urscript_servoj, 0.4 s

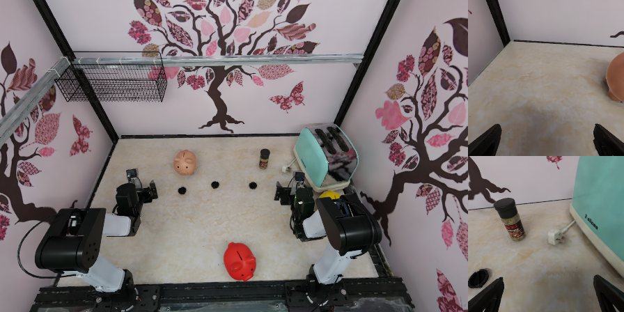R joints 6 98 17 63 5 7, 382 -276 84, 95 2 -32, 0 -100 -8, 95. L joints -1 92 22 47 -9 -2, 391 334 93, 91 16 -38, 16 -99 -4, 95. Camera -141 -33 889, 65 -2 -76, -2 -100 0
servoj([0.1125, 1.7023, 0.2950, 1.0915, 0.0887, 0.1205]) # right
rq_move(0) # right
servoj([-0.0161, 1.6013, 0.3879, 0.8136, -0.1540, -0.0418]) # left
rq_move(0) # left

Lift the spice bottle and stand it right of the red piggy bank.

servoj([0.3899, 2.0266, 0.6436, 1.1137, 0.4455, 0.1289]) # right
